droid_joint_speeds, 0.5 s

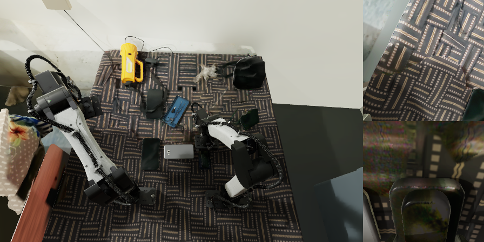R joints 25 91 51 -51 0 22, 221 -107 37, -2 -2 -100, 6 -100 2, 46. L joints 38 77 98 -84 7 11, 229 364 313, 43 19 -88, 42 -91 2, 94. Camera -132 13 932, 49 0 -87, 4 -100 2

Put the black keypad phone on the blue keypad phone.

[-0.14, -0.27, 0.46, -0.62, 0.03, -0.14, 0.50, 0.00, 0.00, 0.00, 0.00, 0.00, 0.00, 0.00]
